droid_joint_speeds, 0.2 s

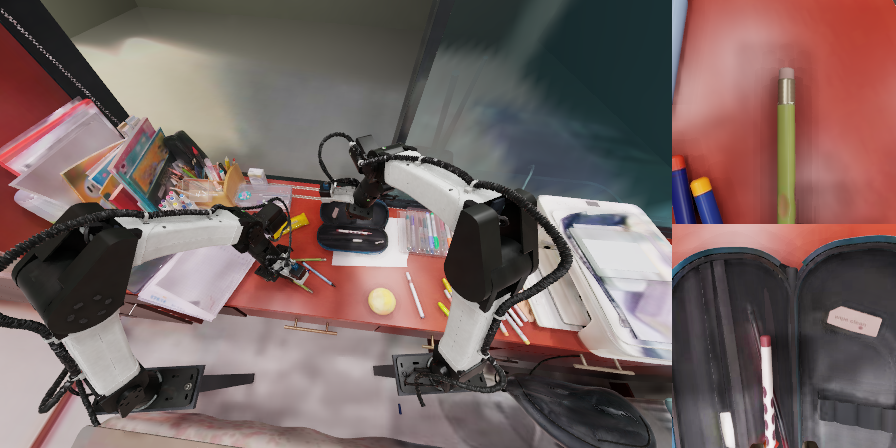R joints 21 115 96 -58 -12 -58, 397 -141 111, 14 27 -95, 98 -17 10, 16. L joints -37 118 73 -42 32 85, 242 36 14, -28 -45 -85, -84 54 -1, 5. Camera 17 -62 637, 55 -6 -83, -5 -100 4

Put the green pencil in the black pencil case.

[-0.18, -0.27, -0.05, -0.15, -0.02, 0.07, 0.79, 0.00, -0.02, 0.02, -0.04, 0.00, 0.00, 1.00]
